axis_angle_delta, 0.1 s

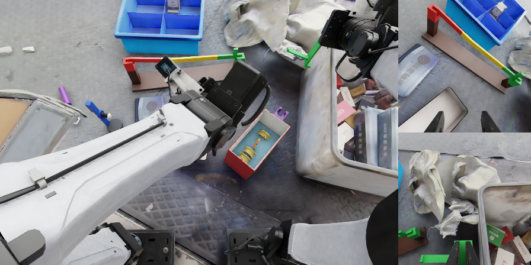R 462 -309 309, 83 -17 -53, -23 -97 -6, 8. L 334 19 234, 74 25 -62, 56 -75 36, 40. Camera 56 4 659, 39 0 -92, -1 -100 0

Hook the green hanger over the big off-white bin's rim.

right position: -0.4 -2.2 -0.2; rotation: -0.43 -0.82 -0.38 2.5; gripper: 0.0
left position: -0.8 2.5 0.9; rotation: 0.51 0.71 -0.49 13.9; gripper: 3.4
